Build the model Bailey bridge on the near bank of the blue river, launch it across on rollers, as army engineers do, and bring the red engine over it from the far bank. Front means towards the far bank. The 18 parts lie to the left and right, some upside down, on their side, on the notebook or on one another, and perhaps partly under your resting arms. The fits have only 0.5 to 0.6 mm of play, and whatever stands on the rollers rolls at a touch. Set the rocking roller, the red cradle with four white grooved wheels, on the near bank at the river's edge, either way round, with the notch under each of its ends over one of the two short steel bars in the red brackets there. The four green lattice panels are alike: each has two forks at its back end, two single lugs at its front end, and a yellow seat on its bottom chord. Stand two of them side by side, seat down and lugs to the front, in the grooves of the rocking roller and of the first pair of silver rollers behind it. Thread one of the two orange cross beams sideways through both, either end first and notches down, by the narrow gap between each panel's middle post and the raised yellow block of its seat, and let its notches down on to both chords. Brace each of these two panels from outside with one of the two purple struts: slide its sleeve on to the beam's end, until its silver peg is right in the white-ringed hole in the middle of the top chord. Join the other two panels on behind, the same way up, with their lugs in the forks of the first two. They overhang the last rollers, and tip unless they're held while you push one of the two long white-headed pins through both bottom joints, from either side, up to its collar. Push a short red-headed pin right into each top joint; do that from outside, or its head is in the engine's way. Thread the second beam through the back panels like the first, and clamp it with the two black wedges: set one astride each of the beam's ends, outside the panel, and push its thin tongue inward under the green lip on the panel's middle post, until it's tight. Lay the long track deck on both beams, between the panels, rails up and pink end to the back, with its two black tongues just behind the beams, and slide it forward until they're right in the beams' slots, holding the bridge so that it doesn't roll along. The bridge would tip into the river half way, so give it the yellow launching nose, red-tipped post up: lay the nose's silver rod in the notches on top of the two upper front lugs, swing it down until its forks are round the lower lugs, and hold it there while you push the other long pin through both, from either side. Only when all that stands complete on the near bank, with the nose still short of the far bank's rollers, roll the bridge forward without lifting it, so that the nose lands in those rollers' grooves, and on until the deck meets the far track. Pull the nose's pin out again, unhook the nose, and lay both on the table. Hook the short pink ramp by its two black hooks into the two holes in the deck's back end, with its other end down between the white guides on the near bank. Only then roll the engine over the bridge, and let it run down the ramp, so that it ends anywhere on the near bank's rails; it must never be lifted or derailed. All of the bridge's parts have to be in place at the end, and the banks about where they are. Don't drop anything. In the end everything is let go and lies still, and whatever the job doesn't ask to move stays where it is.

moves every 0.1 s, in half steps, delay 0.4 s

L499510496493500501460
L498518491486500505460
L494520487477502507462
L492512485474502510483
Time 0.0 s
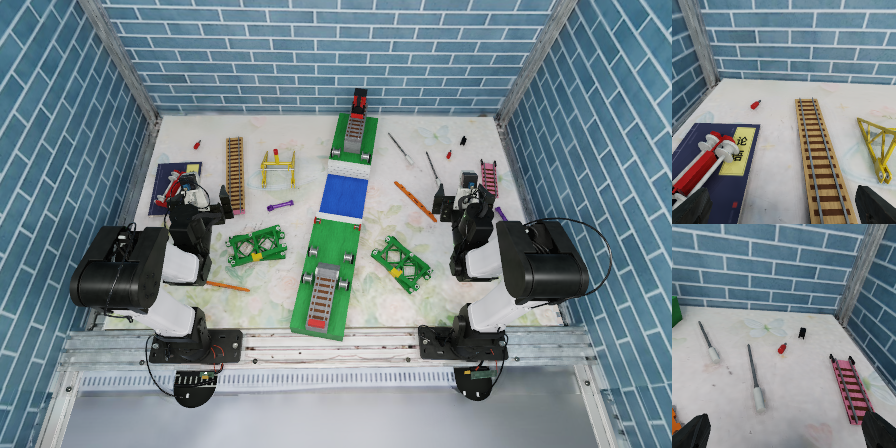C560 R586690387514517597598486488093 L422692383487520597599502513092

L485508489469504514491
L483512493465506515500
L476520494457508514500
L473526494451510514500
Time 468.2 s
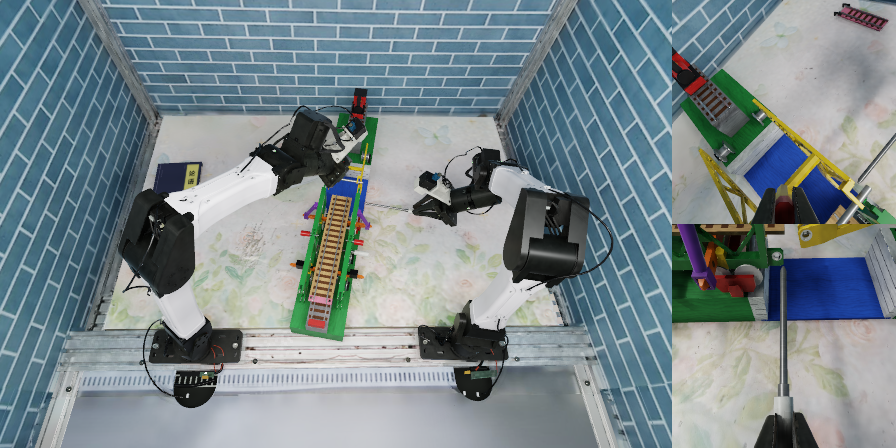C560 R555696371424564514518501598011 L513670389558560555557520420012

L500502497
hold
L500504494
L498508491
L496510490
L496508490
L498500494
L499498496
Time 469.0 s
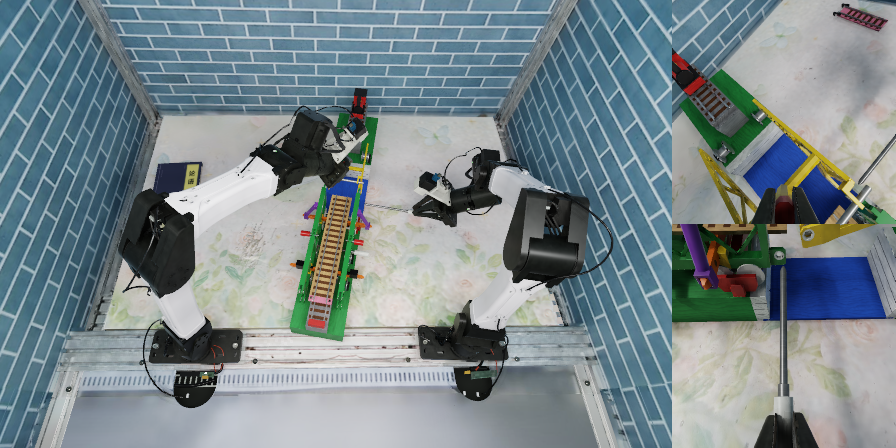C560 R555696371424564513518501598011 L513670389558560555556519420012

L499498498
L500500500
L498498501
L498498501
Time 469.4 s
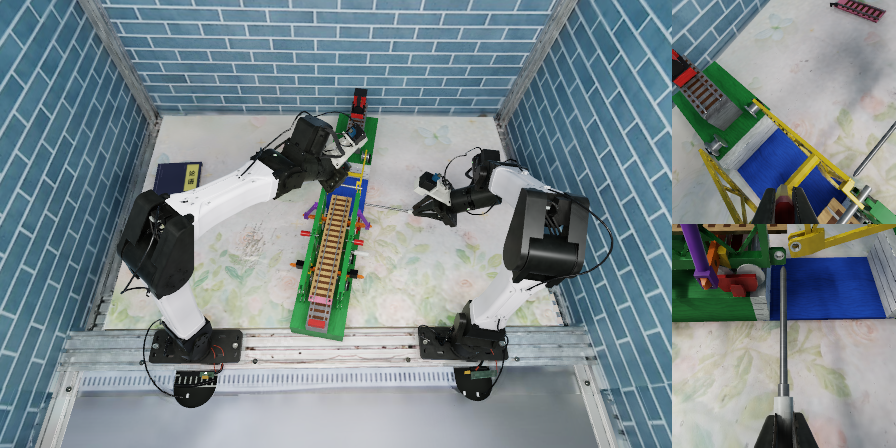C560 R555696371424564513518501598011 L512672387557562554556519419012

hold
L498496501
L498494501
L498494501
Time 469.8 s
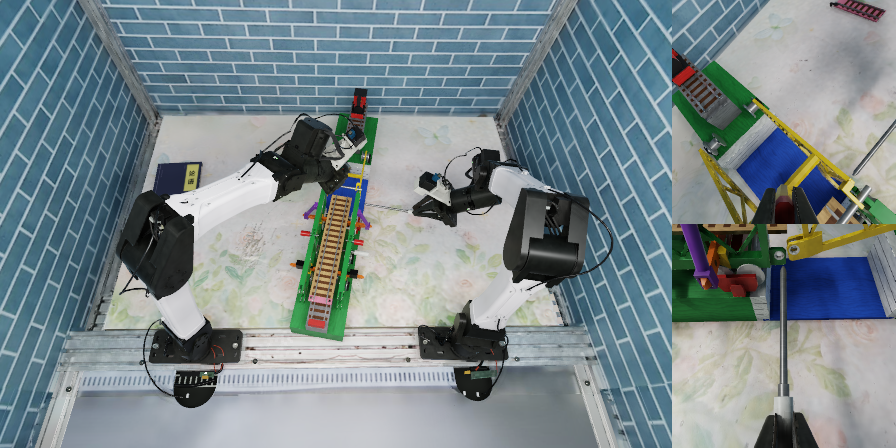C560 R555696371424564513518501598011 L512673387557562554556519419012

L498494501
L500496500
hold
hold
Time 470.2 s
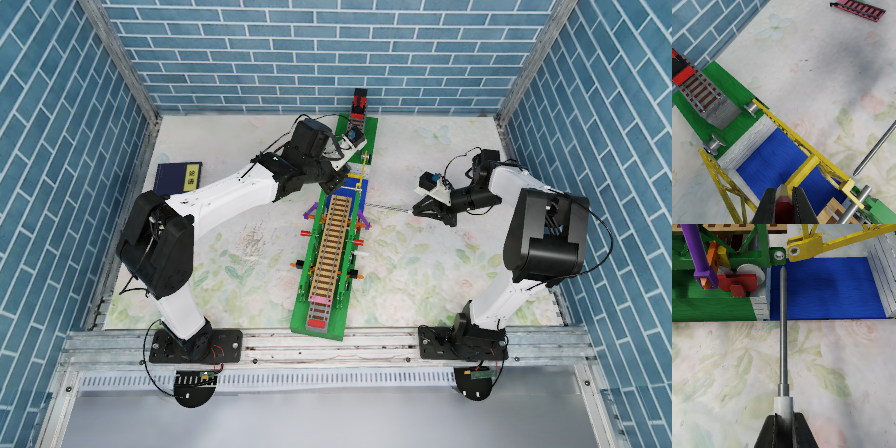C560 R555696371424564513518501598011 L512673387557561554556519419012

hold
hold
L500502500
hold
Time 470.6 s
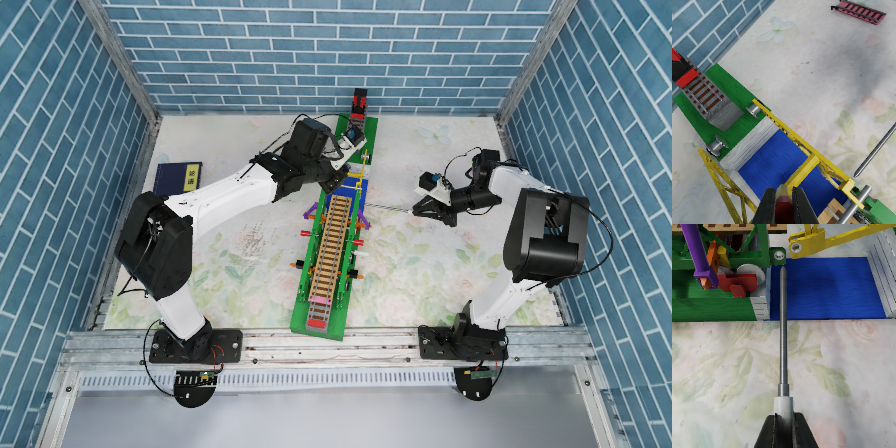C560 R555696371424564513518501598011 L512673387558560555557519420012

L500504500
L501506502
L501508502
L501508502498500501490
L501510502
L501510502
L501512502
L501512502
L501512502
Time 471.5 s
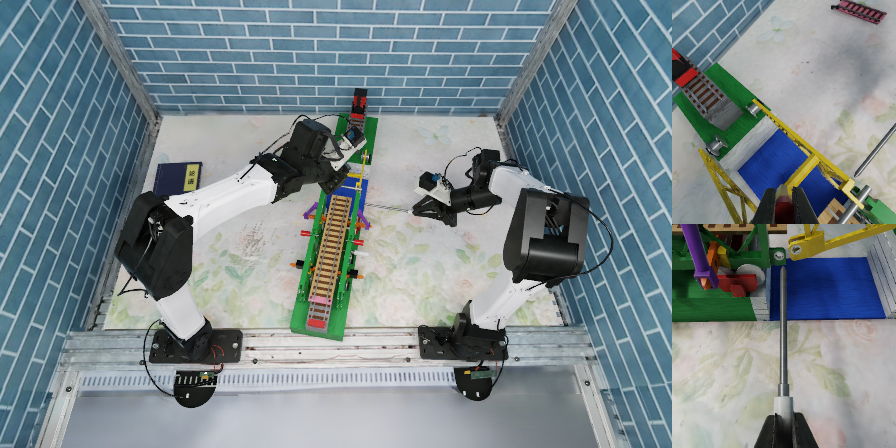C560 R555696371424564514518501598011 L512673387558560555557519420012

L501512502
L501512502
L501512502
L501512502
L501512502
L501510502
L501510502
L501510502
L501506502
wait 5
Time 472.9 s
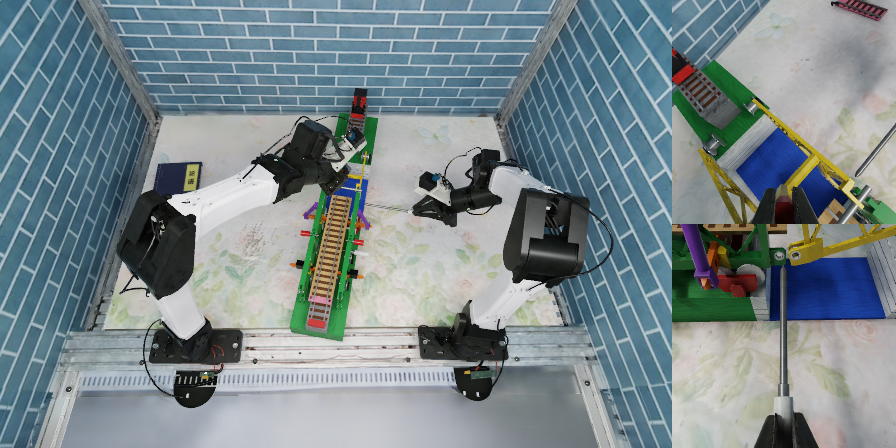C560 R555696371424564514518500598011 L512675387557561555556519420012

L500496500
L499498498
L498502494497500500490
L496504498496498501490
L493504501493498501490
L493504501493498501490
L494502502491498502490
L497500503493500501490
L497500503
L497500503
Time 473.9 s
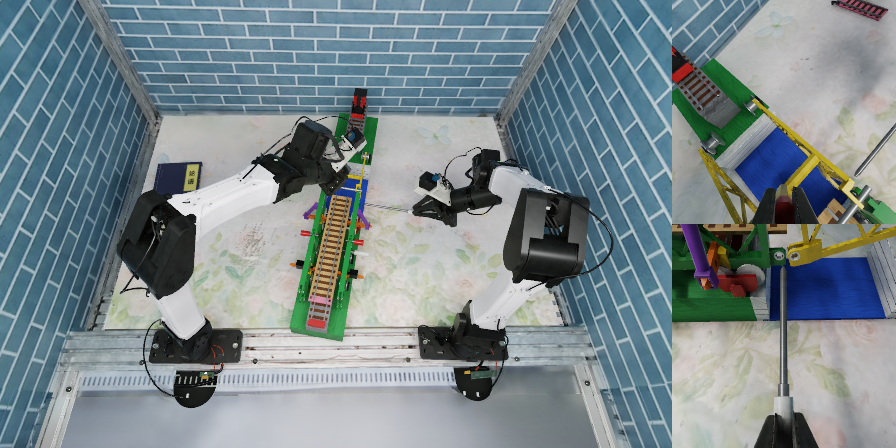C560 R555696371424564514518500598011 L512675387557561555557518420012

L497500503
L497498503
L496498501
L496498501
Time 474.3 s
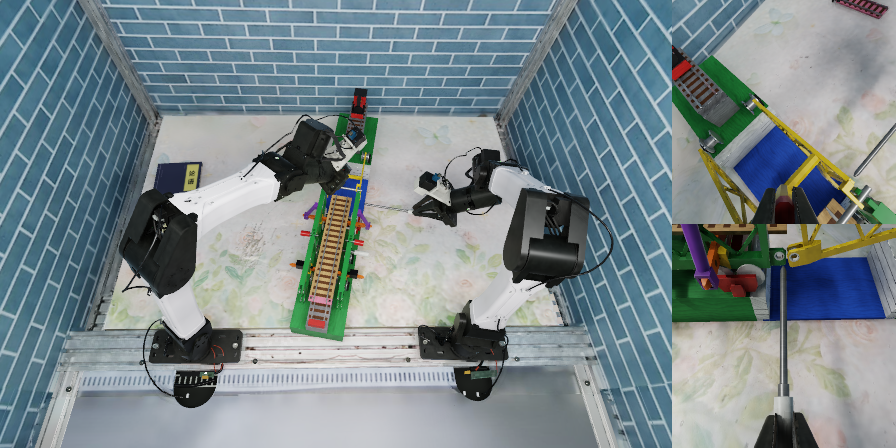C560 R555696371424564514518500598011 L513675387556563554557517420012

L497498503
hold
hold
hold
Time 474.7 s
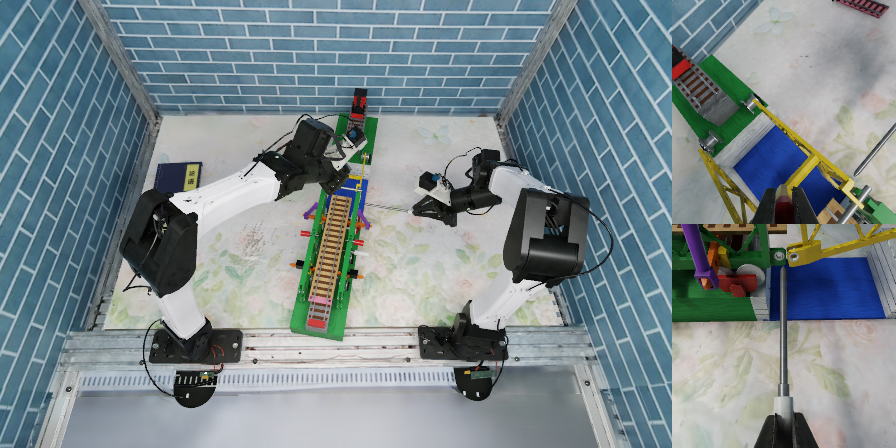C560 R555696371424564514518500598011 L512675387556563553557517420012

hold
hold
L500500500
L499502498498500501490
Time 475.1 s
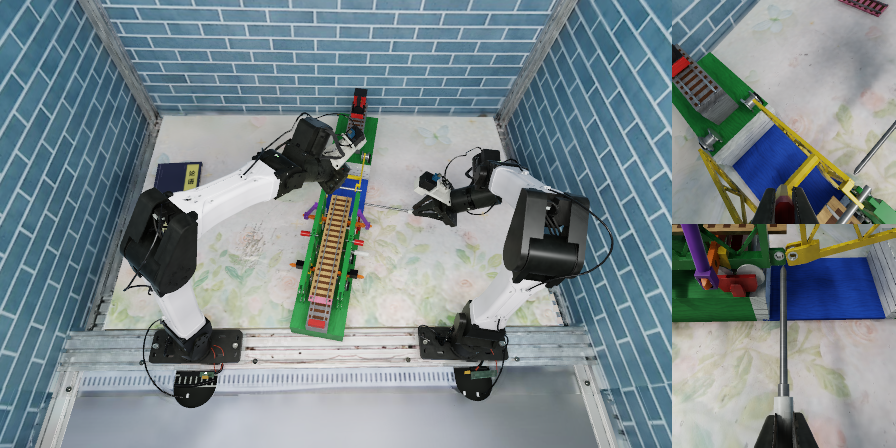C560 R555696371424564514518500598011 L512675387556564552557516419012

L499502498496500501490
L499502498494500502490
L500504500493500501490
L499506498493500501490
L499508498493500501490
L499508498491500502490
L499508498491500502490
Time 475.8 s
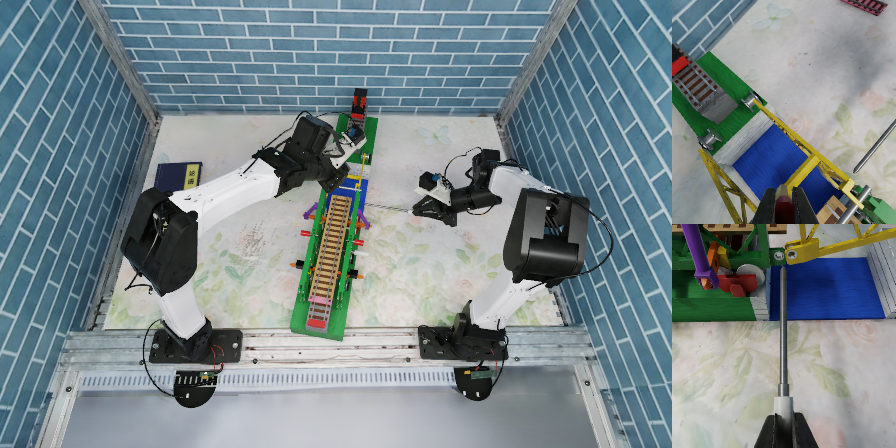C560 R555696371424564514518500598011 L512675387556565551557515419012

L499508498491498502490
L499508498491498502490
L499508498491498502490
L499508498491500502490
